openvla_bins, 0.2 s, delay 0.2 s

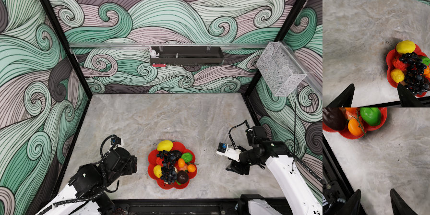R 306 253 751, -34 46 82, 42 -70 57, 51. L -146 231 724, 20 2 98, 97 -18 -19, 72. Camera 883, 0 -64 -76

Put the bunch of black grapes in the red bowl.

128 128 128 128 128 128 140 128 128 128 128 128 128 198
